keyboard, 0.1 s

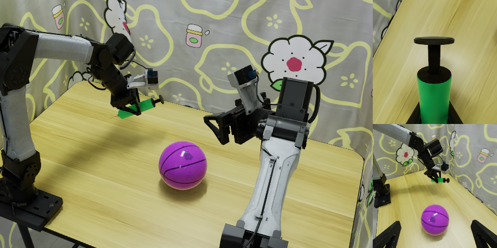R 88 589 768, -64 29 71, 75 3 66, 94. L -139 796 1053, 46 88 12, 7 10 -99, 30. Camera 907, 1 63 78, 100 -1 0

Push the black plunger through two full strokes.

R> w1 L> a3 f6 w7 k1 j2 x30
